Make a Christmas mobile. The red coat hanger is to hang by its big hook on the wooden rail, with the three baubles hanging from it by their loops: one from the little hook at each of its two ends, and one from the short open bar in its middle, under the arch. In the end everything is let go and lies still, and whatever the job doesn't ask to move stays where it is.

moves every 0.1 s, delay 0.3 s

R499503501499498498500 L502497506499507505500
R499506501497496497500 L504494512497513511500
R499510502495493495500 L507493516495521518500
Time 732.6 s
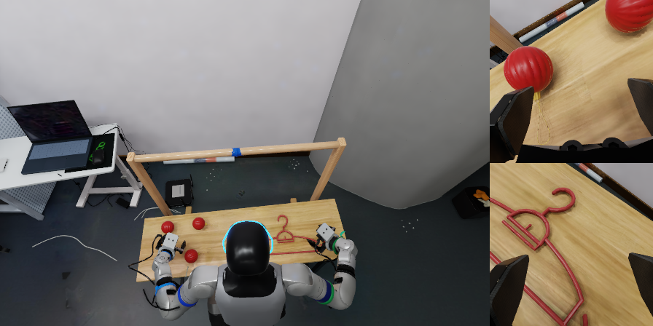C556 R570779348450563559571490570080e575737283 L418791347510562578594520471080e435745276

R499511502494492493500 L509494516493524521500
R499513501494491492500 L512498514492526523500
R499513500494491492500 L513502511491526523500
R499513500494491492500 L515505507490526523500
R499513500493491492500 L516506505490526523500
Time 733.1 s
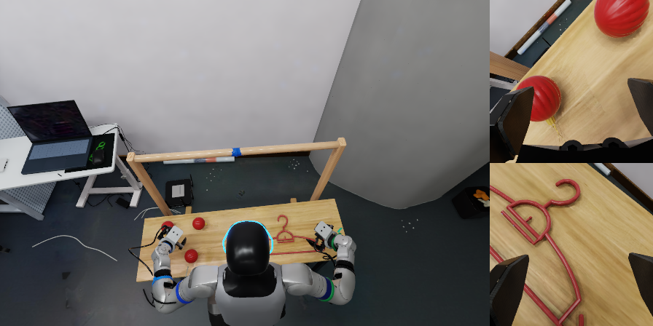C556 R569782349450570551563489577080e576737287 L421787355517570570575537445080e431742281

R499512500493491492500 L515505505491527524500
R499512500493491492500 L514505505491527524500
R500513500493490492500 L514503506492527525500
R500512500493490492500 L513501506493526525500
R501512499493491492500 L511500505494526525500
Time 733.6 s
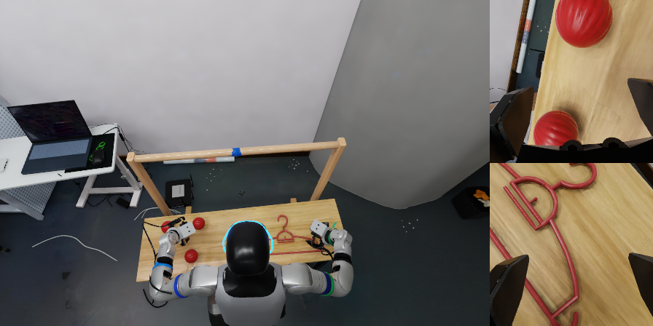C556 R568788350453580537550490586080e576737294 L431789359515585550527545415080e427738291

R501512499493491491500 L510498506495526526500
R500512500493490491500 L511498506495526526500
R500512500493490491500 L512498505495525527500
R500512499492490491500 L511499504496525527500
R499512499492491491500 L512500503496525527500
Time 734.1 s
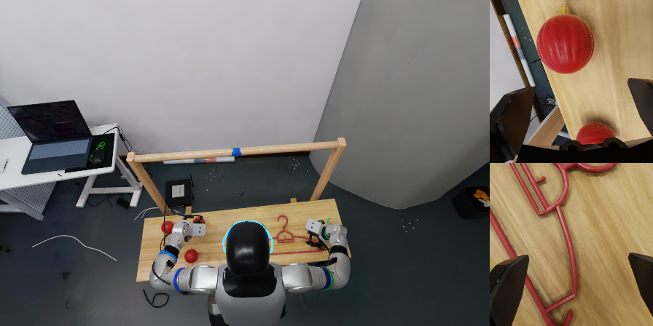C556 R568792350458588524538493592080e575737300 L438789361504592539482539410080e427736299

R499511499493491492500 L512500503497523525500
R500510498494492493500 L511499503498520523500
R501507499495493494500 L507497503500516519500
R500505500496494495500 L505495505501513515500
R500503501498497497500 L502495505501508509500
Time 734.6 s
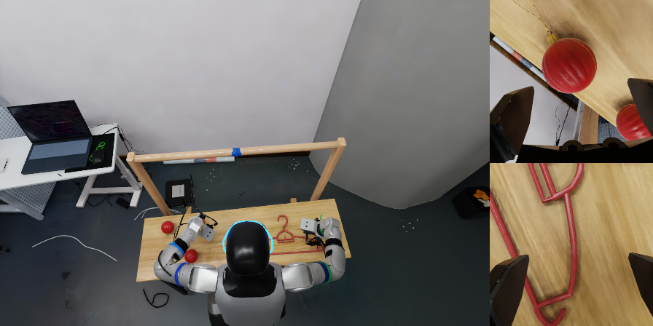C556 R568797350467594510525498597080e573737306 L444790361483593534440518422080e429737306

L501496505502504505500
L500496505502501502500
R499499502 L500496506503500501500
R499499502 L500496506
R499499502 L500496506
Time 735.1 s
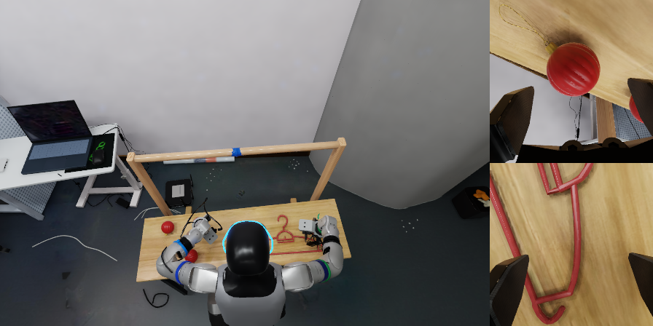C556 R568798350470595506521501598080e572737308 L446790361476591535430509429080e430737308

R499499502 L499496505
L499497503
L499498502
hold
hold
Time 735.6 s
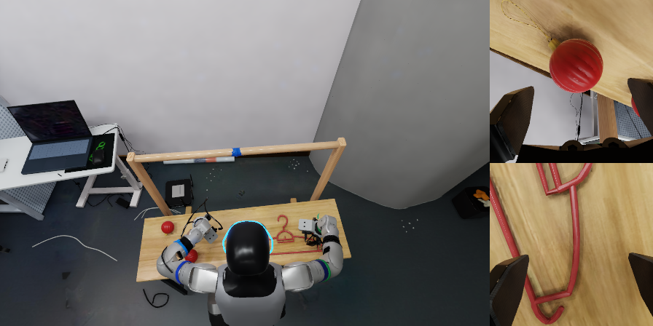C556 R568798350470595506520501598080e572737309 L446789362476590537430510429080e430737308

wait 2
R498505500499500500460 L497510505
R497508500499500499460 L496518508
R499508499499500499469 L496518506
R500508499499501499488 L496517504
R499509500 L498516504
R499508500 L499513503
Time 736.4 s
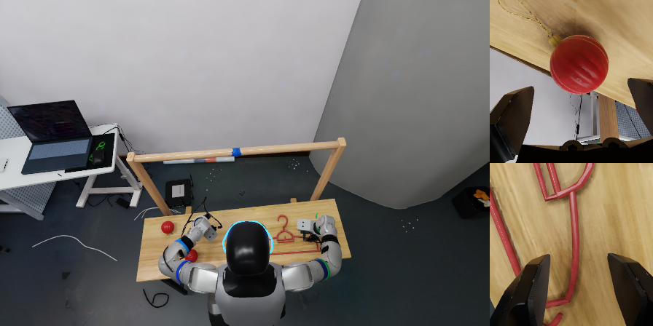C556 R567800351470595505520501598038e571738310 L444793365475589537431510428080e432739309

R500509499 L498511501
R499509499 L499510502
R499510499 L500511502
R500506499 L501508501
R500506499 L501507500
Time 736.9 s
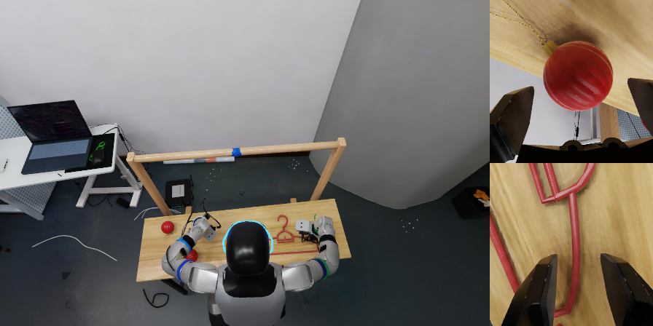C556 R566803351470595505521501598035e570739311 L443798367475589537431510428080e434740311

R500507499 L501508501
R499509499 L500509502
R500508498 L500509501
R500505498500500500465 L501506500499502500472
R501502498500500500465 L502504499499502500472
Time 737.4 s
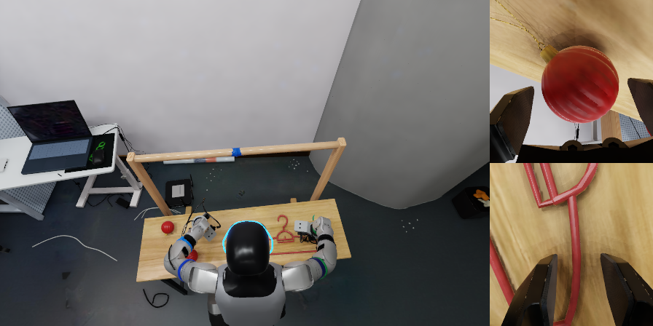C556 R565806351471595505521501598035e568740312 L442800368475589537431510428080e435741312

R500501499500500500480 L503502499499502500485
R501501498499500500493 L502502498499501500493
R501501498499500500493 L502502498499501500493
R501501498499500500493 L502502498499501500493
L502502498
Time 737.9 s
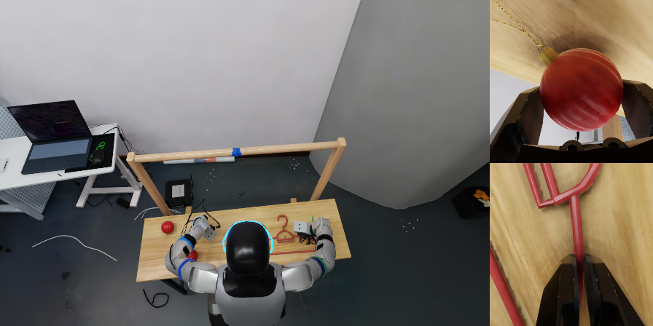C556 R565807351471595505520501598007e567741313 L442801368475589537431510429060e436742312

L502502498
L502502498
L502502498
L502502498
L502502498
L501502498
L502502498
R488489507503498504493 L512492509503501492490
R477476515505495509493 L522482520508502485490
R461460523510492515493 L534475529512502476490
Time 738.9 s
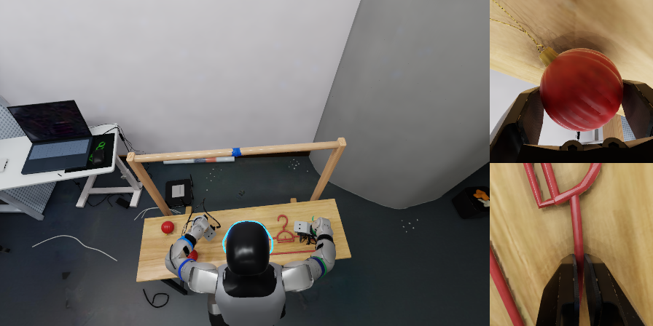C556 R565807351471595505520501598007e568741313 L442801368474589537430510429060e436741312

R454450529513491519493 L537470534515500471490
R448445529515491520493 L539476530515498468490
R447444527516491521493 L541482526514497466490
R447444524517492520493 L540488521514495465490
R449445521517493520493 L537491518513494465490
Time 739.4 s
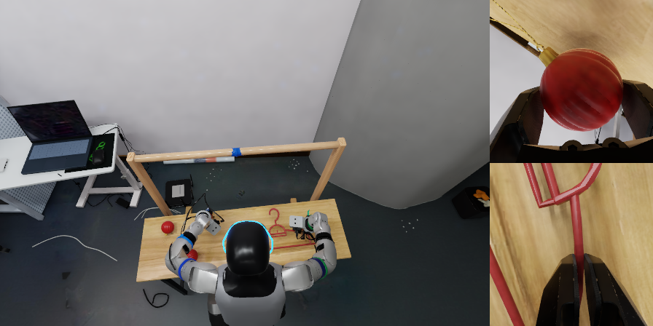C556 R550794357452587510511495599007e568740312 L456794378504586551434541437060e437742313

R452444519516494520493 L537488516514493465490
R455444517516495519493e500496506 L535484517514493466490
R455441516517495519493e499496507 L535479517515492466490
R453440513517495519493 L534476517515492466490
R450437511518495521493 L531477515514491468490
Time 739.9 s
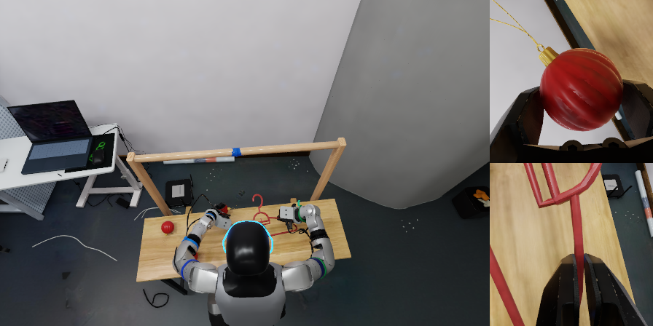C556 R529773365428567520506478597007e567741313 L474791384539562568468578447060e443747313

R451433510519495521493 L531479512512491470490
R452431507519496521493 L529480510511489470490
R453431504518496521493 L529480508510488470490
R458437501517497520493 L528476506509488468490
R464443500515498518493 L527472504508488467490
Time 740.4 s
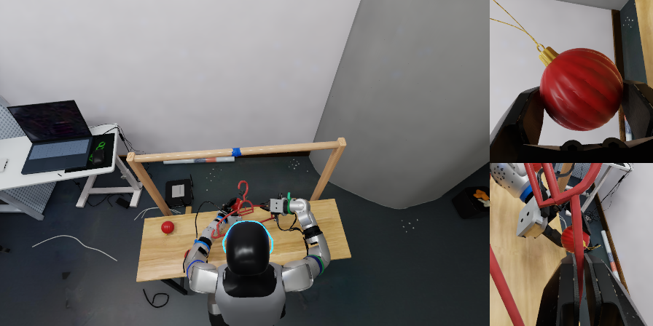C556 R508750369412539526509459591007e563741317 L491784388552525582513592464060e454753313

R474456501512501514493 L522464504508489466490
R480465502510502511493 L518459504509490466490
R487476502508503507493 L510457505509491469490
R491482503507504505493 L506459504509492471490
R494487503506503503493 L502466503507494476490
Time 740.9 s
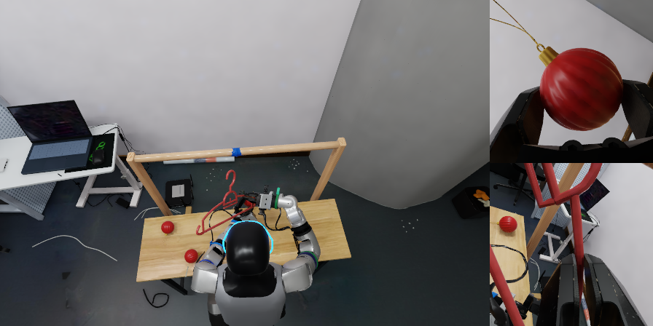C556 R494731370405513530519448584007e557743321 L504772389542490590559579481060e467754314

R495489502505502503493 L501473502505495481490
R497490501504501502493 L499483502503497488490
R498490500504501502493 L500489502502499493490
R498491499504500501493 L500493502501500497490
R498490499504500501493 L500496501
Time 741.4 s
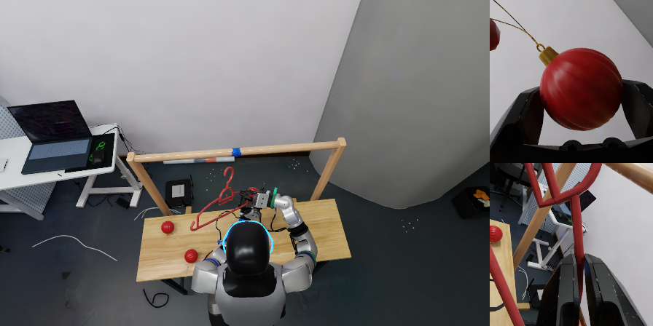C556 R491729371406508534525446581007e555744322 L505761389529470591581559494060e472753315

R498491498503500501493 L500495502
R499492499503500502493 L500497502
R500495500 L500497501
R500497500 L501498501
L501498500
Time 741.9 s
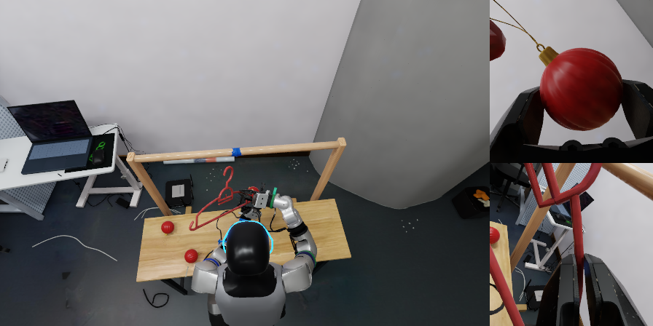C556 R491727371406506535525445579007e555744322 L505759390528469591582557494060e473753316

hold
hold
hold
hold
hold
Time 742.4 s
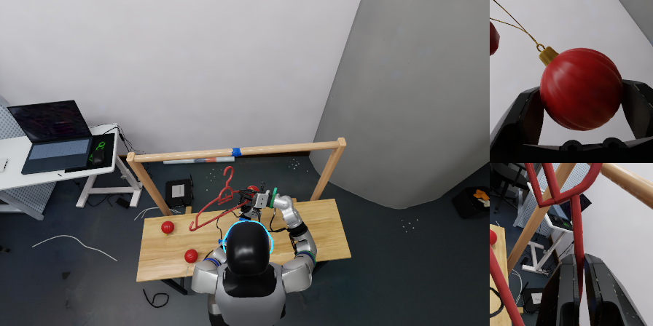C556 R491726371406505535526444579007e554744322 L505759390527468591583556495060e473753316

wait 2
L500502497
L500504494
L500504494
L500503494
L501503493
L501503492502501501490
L502501494502502501490
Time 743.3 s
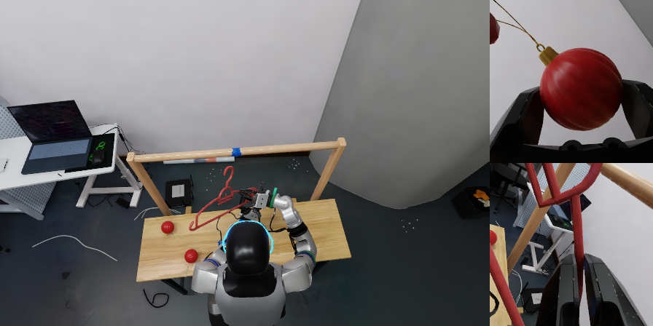C556 R491726371406505535526444579007e554744322 L504761388526470592583555494060e472754314

L503499496502502502490
L503500497
L504499498
L504500499
L504500499
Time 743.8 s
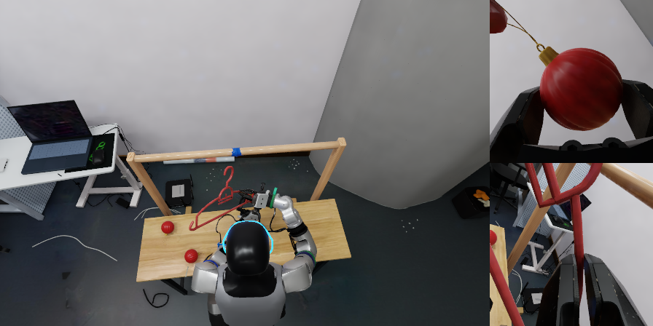C556 R491727371406505535526444579007e554744322 L504761386526469591583555495060e472755313

L503500499
L502498499
L501498499
hold
hold
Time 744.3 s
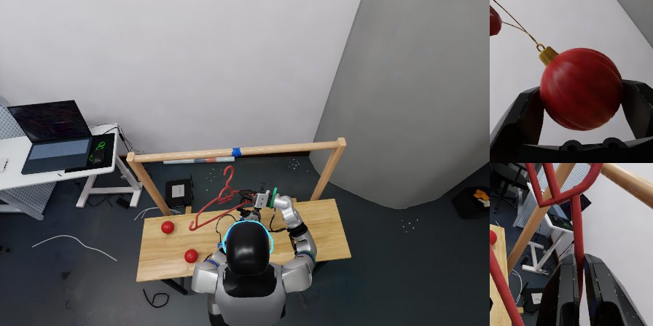C556 R491727371406505535526444579007e554744322 L505762386528469591582557494060e472755313

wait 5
L500503498
L499506495
L499509492
L499509491
L498508492498501502490
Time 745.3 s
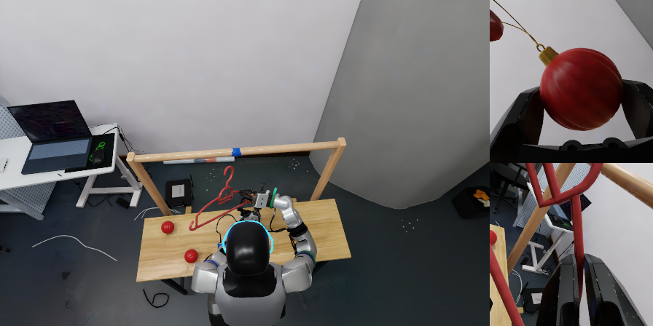C556 R491727371406505535526444579007e554744322 L505762385528469591582557494060e471755312

L498507492497501504490
L497506494496501507490
L496507495495501509490
R500498500 L494508494494501511490
R500497501 L493509493493501511490
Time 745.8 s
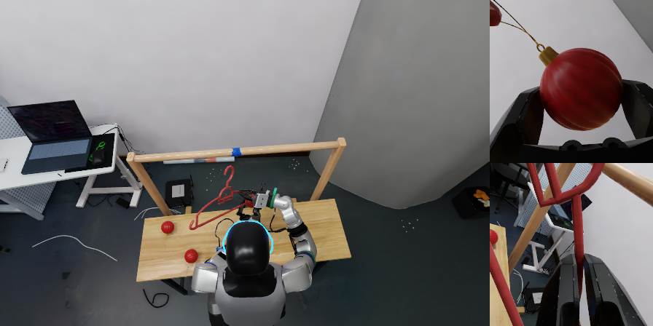C556 R491727371406506535526445579007e554744322 L504765382530472591580559492060e469757308

R502500502500501499493 L495511494492502511490
R503503503 L498514494491502510490
R508511506498504498493 L505522494490505509490
R511518508496505497493 L511529493488507507490
R514522509495507496493 L514533492487508506490
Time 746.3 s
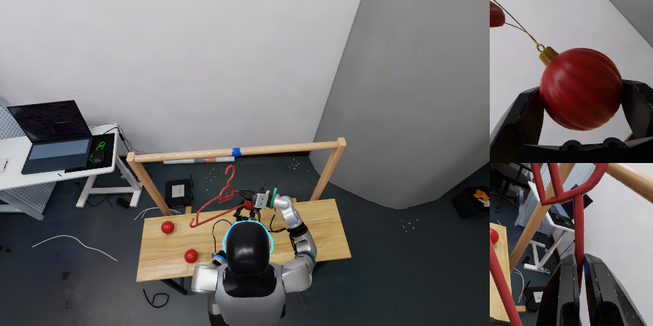C556 R491728372407507535526445580007e555744321 L502767380534484592572568485060e466759302

R514523510495507496493 L515534491487509505490
R514523510495508495493 L515534491487509505490
R514523511495508495493 L514534491486509504490
R509514508498505497493 L509525492489506502490
R508512507498504498493 L507523493490505502490
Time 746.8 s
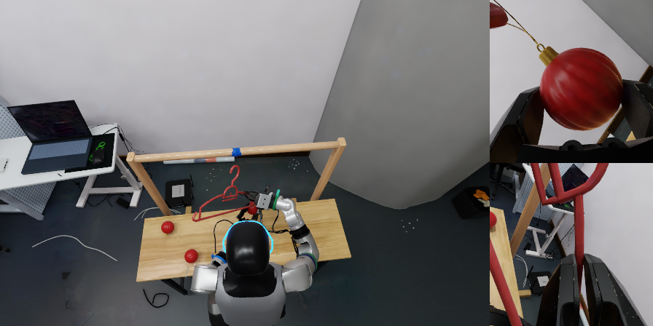C556 R497738375411516543530450581007e557745319 L507777378546500589562572468060e465759302

R508511507498504498493 L506522493490505502490
R509512507498505497493 L507522493490506502490
R507508505499504498493 L505519493492504501490
R506506505500503498493 L504517494493503501490
R505505505500503498493 L502516494493503501490
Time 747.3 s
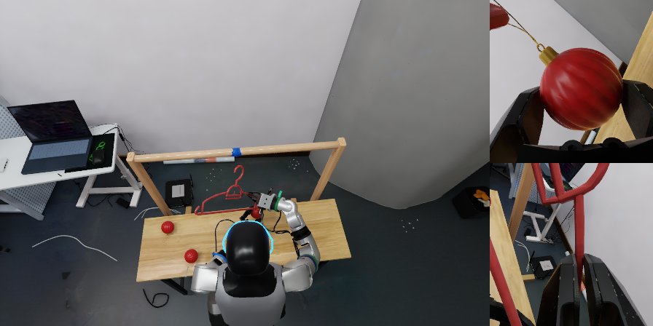C556 R500745378415523547533454582007e557746317 L511783376554511584555570455060e466759304

R506508504498503498493 L501512497494502501490
R506510503497503498493 L502507499495502499490
R506512503496503497493 L502506500496501499490
R506513503496502497493 L502506499496502499490
R505511501497502498493 L501504500497501499490
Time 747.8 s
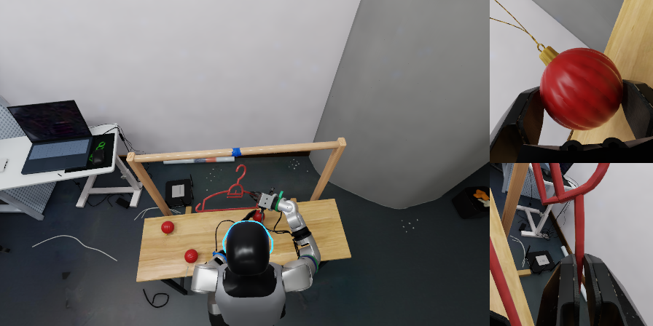C556 R502746379417523551536453580007e558746317 L514789374559520579549568446060e466758305

R504508500498501498493 L501501500498500498490
R502506499 L499500501498498498490
R501505499 L499499502498498497490
R502505499 L499499502499498497490
R502505499 L498500501499498497490
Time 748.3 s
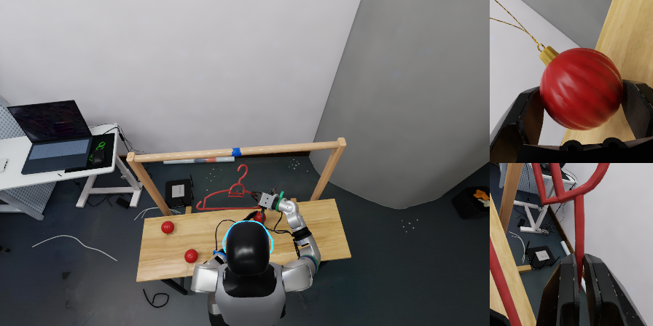C556 R503749380419525552537454580007e558746317 L515791373561523576546568443060e467758306

R502504499 L498499501
R502503500 L498499502
R502503500 L498499502
R502503500 L498500501
R501502500
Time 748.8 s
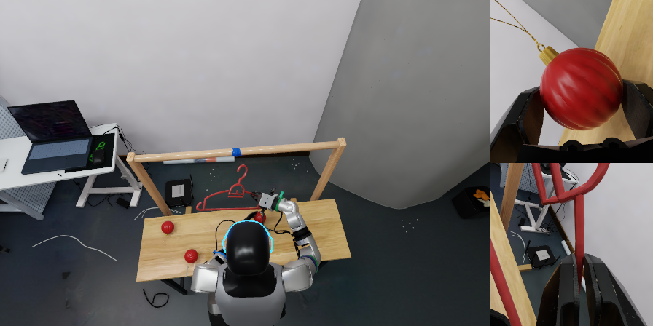C556 R503749380419526552537454581007e558746317 L515791373561522576548566443060e467758306

R501500501
R500499501
hold
R498494500500499500493 L502494506502498498490
R496490499501498500493 L505489511504496495490
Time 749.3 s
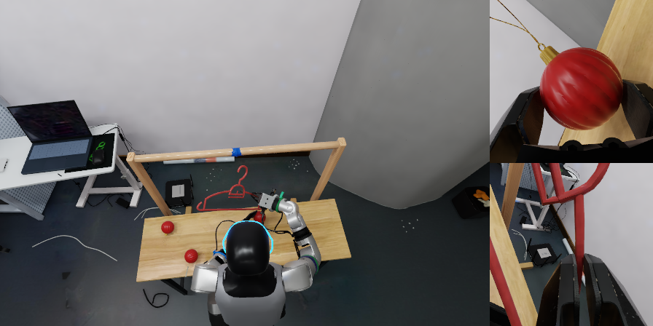C556 R503750380419527552537454581007e558746317 L514791374560521577550566444060e468758307

R492483498502497501493 L504481514506494492490
R488477497503495502493 L504478513507494490490
R487473496503494502493 L501474513508493489490
R487473496503494502493 L502473512508494489490
R487474495503495502493 L499472510508494489490
R487474495503495502493 L499470510509494489490
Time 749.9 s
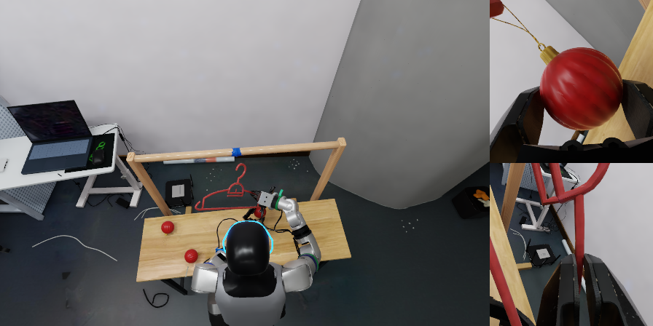C556 R502744380418527550534452581007e558744319 L515783380554507584562565455060e470757309

R487474495503495502493 L498469509510493489490
R487474496503494502493 L499468509510494489490
R487474496503494502493 L498471508509494489490
R488475496502495502493 L498471507510494489490
R489476496502495502493 L497473505509495490490
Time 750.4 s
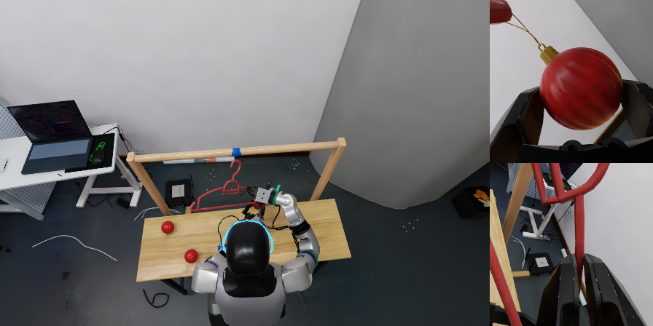C556 R497733379414524546529449581007e556740324 L512769385542485590577558474060e472755312

R488477495502495502493 L496475503509496491490
R491484496502496502493 L499483501506498494490
R495492497501498502493 L503490500504500497490
R496496497 L505496499
R496495497 L506497499
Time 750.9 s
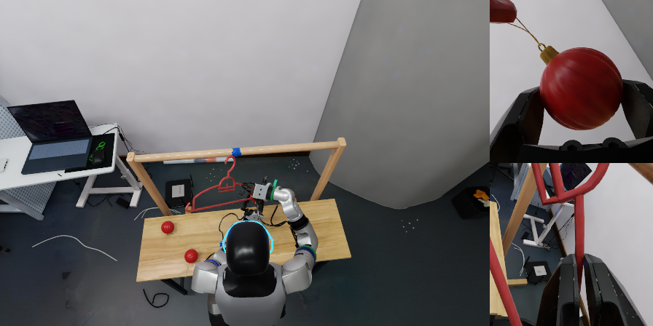C556 R494726379412522543526447581007e555737328 L509760387531469590586549488060e474754314

R497496497 L506497499
R497496497 L506497499
R498497498 L505498499
R498498499 L505499499
L504500499
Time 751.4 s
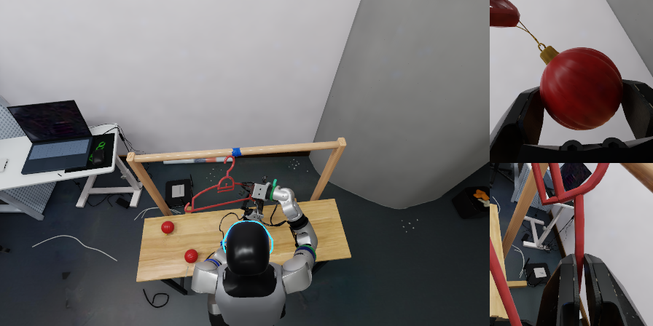C556 R493725378412521542526447581007e555737328 L509760387530468590586549488060e474753315

L503500499
hold
hold
hold
hold
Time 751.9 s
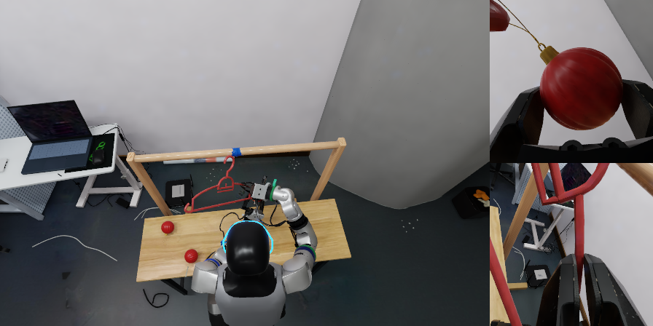C556 R493725378412521542526447581007e554737328 L510759387531469590586549487060e475753315

hold
R499500503
R499499506
R500498508
R501499508
R502498508
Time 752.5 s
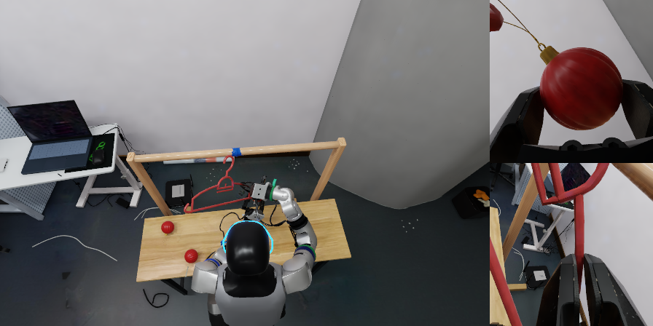C556 R492723378411520542526446580007e554737329 L510759387531468590586549487060e475753315

R502498508
R501497508
R501495507
R500495505 L500501499499501501490
R500497504 L499502499498501501490
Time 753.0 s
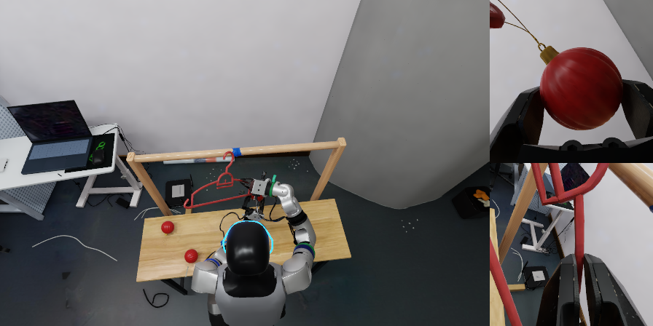C556 R492721382411520542526446580007e553734331 L510759387531468590586549488060e474754314

R501499503 L498503497496501502490
R501500502 L496503497494502503490
L494503496493502504490
L494501496493503504490
L495501497494502502490
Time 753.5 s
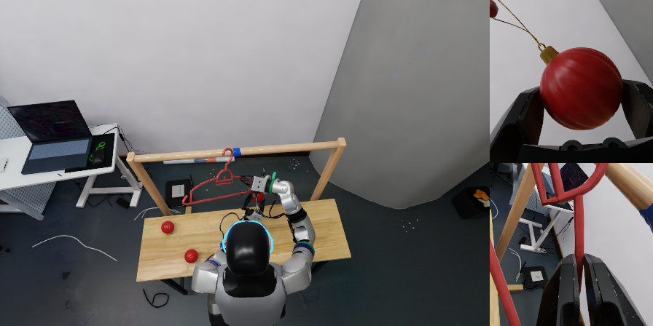C556 R492720383411520542526446580007e552733332 L510761385535473590584552483060e473755312

L495501497494502502490
L494502496493502503490
L494502497494502502490
L495501499496500500490
L496502500
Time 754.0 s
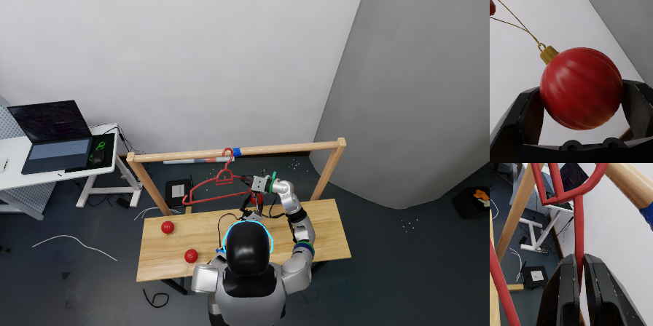C556 R492720383411521542526447581007e552733332 L509761383541484590579556475060e469758306

L497502500
L497502500
L497502500
L497502500
L498501500
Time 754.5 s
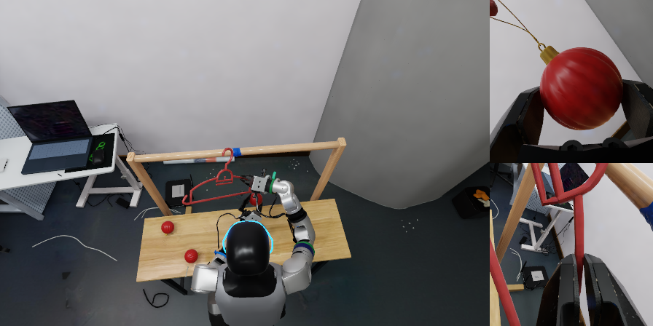C556 R492720383411521542526447581007e552733332 L509761383541486590578557473060e468759304

hold
hold
hold
L500500501500500500521
L500500501500500500521
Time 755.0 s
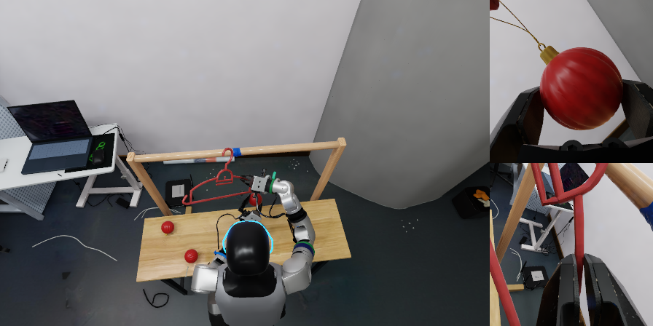C556 R492720383411521542526447581007e552733332 L508761383541487590579555472060e468759304

L500500500500500500514
L500500500
hold
hold
hold
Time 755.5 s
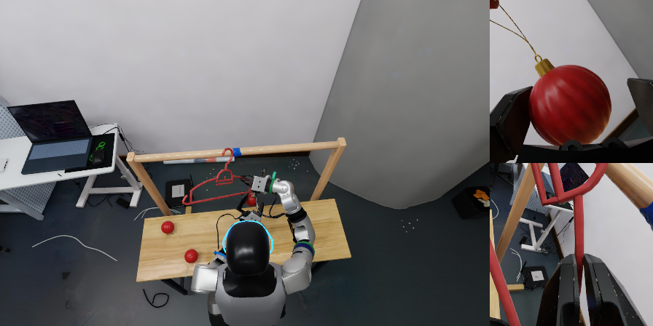C556 R492720383411521542526447581007e552733332 L508762383541487590579555472080e468759303

L493503489500501502500
L487506478500501503500
R500503500504503500493 L477512483500504513500
R500505500507505501493 L472514494500507523500
R500506499510506501493 L465518501499508531500
